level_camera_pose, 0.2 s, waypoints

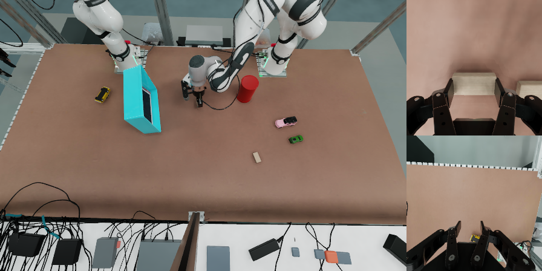R -941 630 545, 0 100 0, -1 0 100, 55. L -23 913 539, 0 100 0, -17 0 99, 59. Camera 931, 1 95 32, 100 -1 0
R265657386500600500499500600055 L494728385500600500483500599059

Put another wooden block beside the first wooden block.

R265657386500600500499500600054 L494728385500600500483500599080
